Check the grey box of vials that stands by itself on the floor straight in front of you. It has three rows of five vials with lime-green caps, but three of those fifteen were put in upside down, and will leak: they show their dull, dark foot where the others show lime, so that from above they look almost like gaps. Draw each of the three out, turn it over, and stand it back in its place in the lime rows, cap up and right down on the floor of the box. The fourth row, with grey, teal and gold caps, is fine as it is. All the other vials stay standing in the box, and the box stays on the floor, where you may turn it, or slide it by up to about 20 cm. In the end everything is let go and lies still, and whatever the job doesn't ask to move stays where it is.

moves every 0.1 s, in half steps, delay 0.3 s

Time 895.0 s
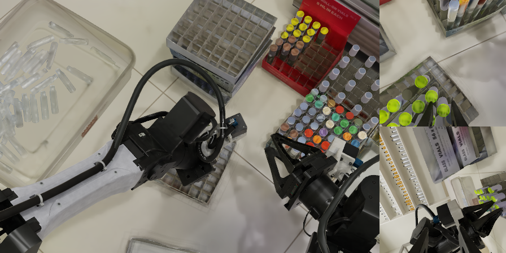C571 R536690313443519580486593467035 L513723316548586519540498408020

L507482505503502495500
L514464507506502491500
L514452509510502490500
L512446508512502487500
L486440521511504492500
L461434537507508494500
L452436543507512496500
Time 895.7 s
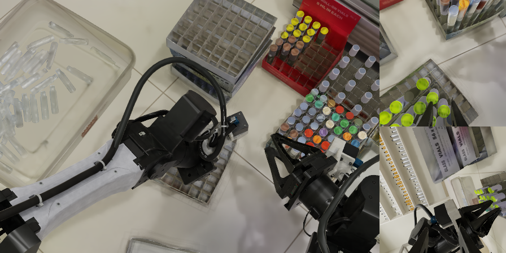C571 R536690313443519580486593467035 L514721316549585520540498408020

L454454542509516496500
L462472532509518496500
L466484525508518498500
L473488520506516499500
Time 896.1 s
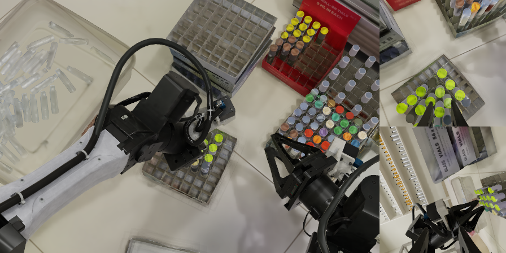C571 R536690313443519580486593467035 L507716322549585519540498409020

L481490516506514499500
L488492513504512497500
L491500508504510497500
L493506506502508498500
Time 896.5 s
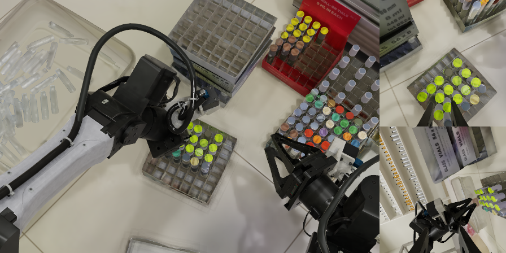C571 R536690313443519580486593467035 L501715326550585518536499407020

L493510506502506500500
L493516506
L493520504
L492522500
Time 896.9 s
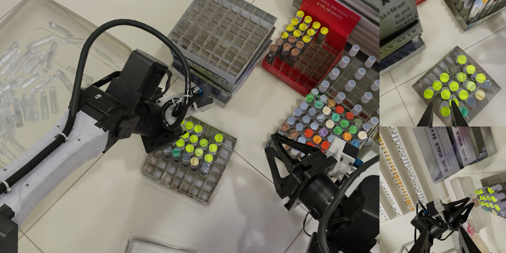C571 R536690313443519580486593467035 L499715328551584518533500406020

L491522496
L492522491
L492520489
L494518489
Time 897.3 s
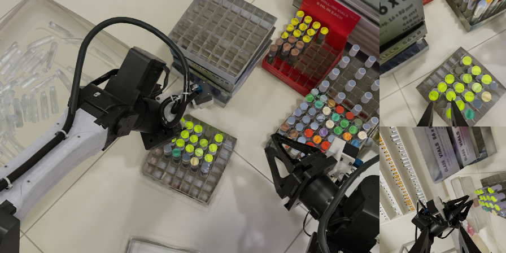C571 R536690313443519580486593467035 L499715330551584519533502405020

L492518489
L492518489
L494514491
L497508496
L500504498
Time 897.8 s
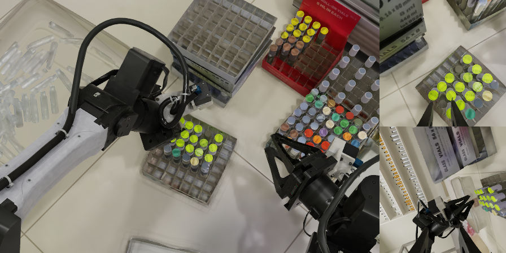C571 R536690313443519580486593467035 L498716329551584518532501405020

hold
hold
hold
hold
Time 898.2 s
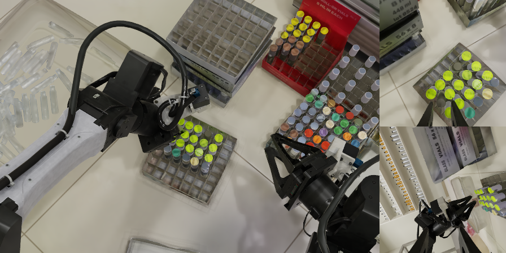C571 R536690313443519580486593467035 L498718329551584517531501405020

L498506502
L496510503500498502500
L496516503
L496518501
L496520501
L496514501
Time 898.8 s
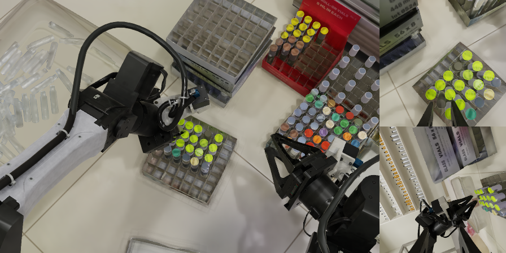C571 R536690313443519580486593467035 L498719329551584517531501405020

L496512501
L496512503
L496514503
L496510501
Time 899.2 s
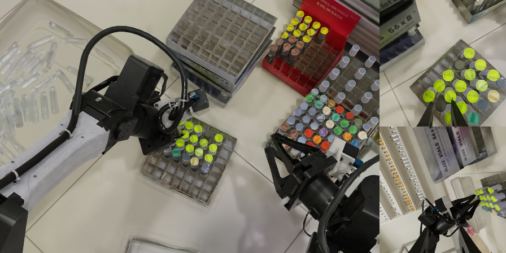C571 R536690313443519580486593467035 L497721329551584517531501405020

L496504501
L496504501
L496504501
L496504501
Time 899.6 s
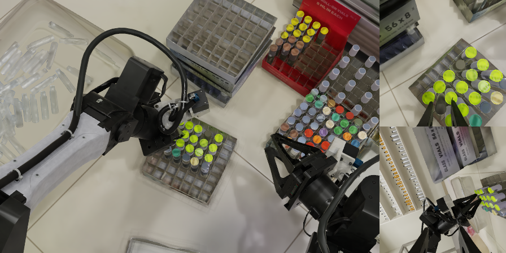C571 R536690313443519580486593467035 L497723329551584517531501405020

L496504501
L496504501
L496504501
L496504501
L496504501
L496504501
L496504501
L496504501
L496504501500498502479
L496504501500500502479
L496502503501498504488
L496502503501498504488
L496502503500498502488
L502480510508500498490
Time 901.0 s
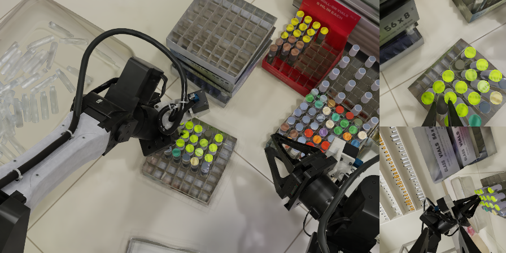C571 R536690313443519580486593467035 L498723329552584517531500405013

L508458519513498495490
L505442515515498495490
L502424512519498492490
L502402502522500487490
L501384494523502485490
L500378488525502483490
L499378484525502481490
L500384482525504481490
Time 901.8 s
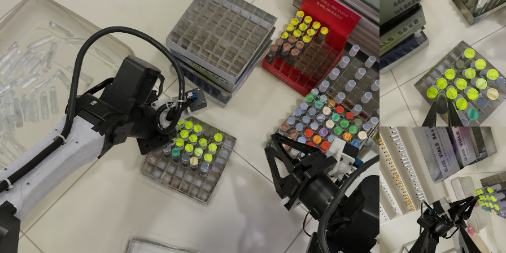C571 R536690313443519580486593467035 L496717329551583523533506406013

L500392480523504481490
R496500501 L501418484508500480490
R494500501 L503440487494496479490
R488500500500498500500 L504452489478488472490
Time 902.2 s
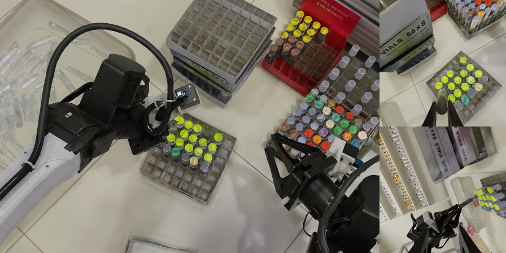C571 R536690313443519580486593467035 L495703328556576533534515407013

R484502501500496500500 L508448490470484463490
R478502501 L511444492467482458490
R474504501500494498500 L512442491464482456490
R472502502 L514442487462484457490
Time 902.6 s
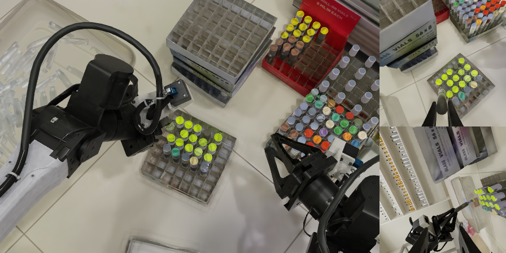C571 R536690313443519580485593467035 L492699326559574532542506409013

R474502503502496498500 L514442487462484455490
R474502503 L514442487462484455490
R476504505500498500500 L514446487462482455490
R476504505 L513450483460484455490
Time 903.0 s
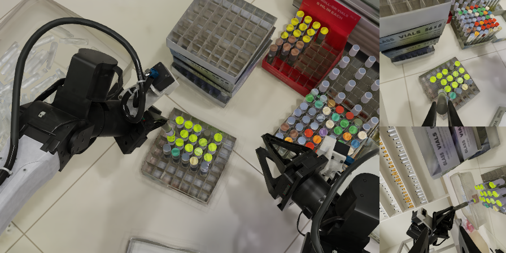C571 R532690313440519577487593467035 L491698326565571527552485416013

R476504505498498498500 L510454481460484457490
R474506503 L508460478459484458490
R474504503500498498500 L507464476459484458490
R476504503 L505462476459482458490
